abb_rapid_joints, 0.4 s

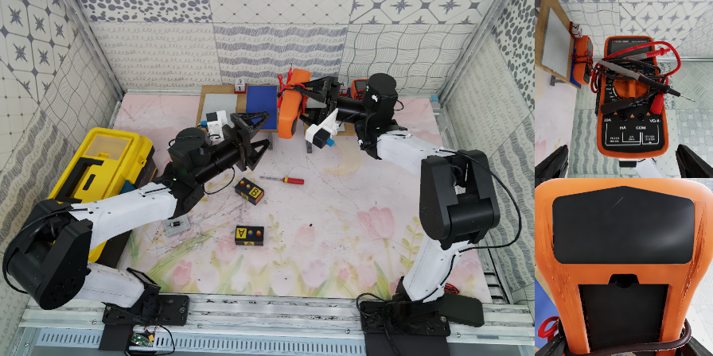R joints 14 105 69 37 -62 -91, 433 -50 293, 25 97 0, -1 0 100, 78. L joints -34 79 41 37 16 -88, 344 30 285, 65 -76 -1, 1 -1 100, 91. Camera -143 -3 863, 53 3 -85, 3 -100 -2
T_ROB_R: MoveAbsJ [13.7,105.0,69.2,36.8,-62.4,-90.5], vmax, fine, tool0;
T_ROB_R: g_MoveTo 77.6;
T_ROB_L: MoveAbsJ [-33.9,79.2,41.4,37.4,16.1,-88.0], vmax, fine, tool0;
T_ROB_L: g_MoveTo 91.0;

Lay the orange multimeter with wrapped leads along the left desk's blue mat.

T_ROB_R: MoveAbsJ [13.7,105.0,68.9,36.7,-62.0,-90.5], vmax, fine, tool0;
T_ROB_R: g_MoveTo 36.6;
T_ROB_L: MoveAbsJ [-39.6,85.3,47.8,39.2,4.2,-87.6], vmax, fine, tool0;
T_ROB_L: g_MoveTo 92.4;
